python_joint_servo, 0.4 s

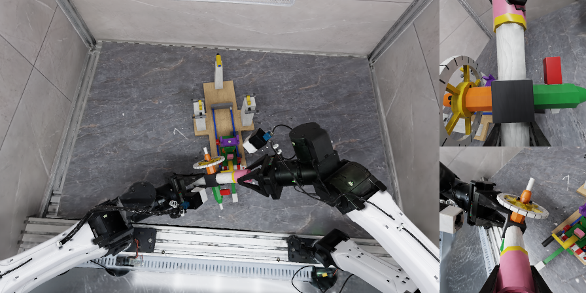R joints 38 64 57 -41 -39 1, 164 -43 236, 1 82 -58, 80 -36 -49, 31. L joints -53 37 15 2 4 34, 162 67 169, 50 -80 -33, -81 -31 -49, 27. Camera 23 20 829, 34 1 -94, 6 -100 1
right.servo_j([0.665, 1.118, 0.991, -0.722, -0.688, 0.013])
right.gripper.move(0.031)
left.servo_j([-0.926, 0.643, 0.264, 0.036, 0.071, 0.592])
left.gripper.move(0.027)

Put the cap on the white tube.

right.servo_j([0.665, 1.118, 0.987, -0.699, -0.709, 0.023])
right.gripper.move(0.016)
left.servo_j([-0.947, 0.644, 0.267, 0.025, 0.026, 0.576])
left.gripper.move(0.026)
